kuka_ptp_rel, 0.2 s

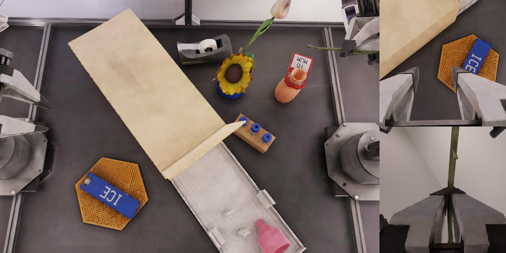R joints -90 -9 37 70 121 15, 148 -300 314, -59 80 -2, -60 -46 -65, 0. L joints 0 -44 24 1 75 -1, 1 225 342, 0 -58 -82, -100 0 -1, 32. Camera -148 -5 773, 30 0 -95, 1 -100 1

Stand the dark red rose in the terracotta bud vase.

R: PTP_REL {A1 0.05, A2 2.51, A3 0.10, A4 2.84, A5 -1.30, A6 11.42}
L: GRIP(32.0)
